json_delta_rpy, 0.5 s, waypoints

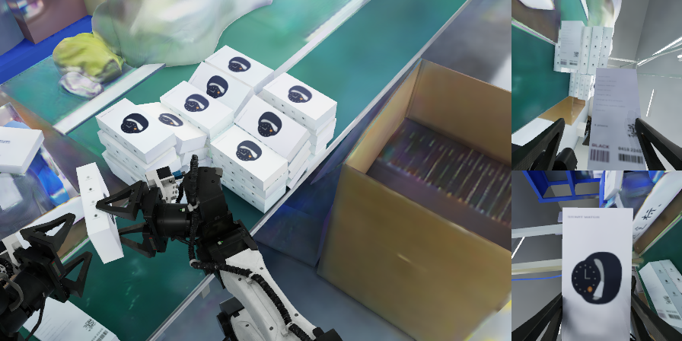R 259 -181 248, 81 59 -7, -10 2 -99, 79. L 293 -126 221, 26 -96 -14, 15 -11 98, 94. Camera -203 -6 912, 40 -48 -78, -77 -63 -1

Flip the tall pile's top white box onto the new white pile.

{"right": {"position": {"x": 4.0, "y": -1.0, "z": 17.1}, "rotation": {"roll": -1.0, "pitch": -5.8, "yaw": -1.2}, "grip": 0.73}, "left": {"position": {"x": 2.4, "y": -10.0, "z": 38.8}, "rotation": {"roll": -5.1, "pitch": -6.9, "yaw": 0.0}}}
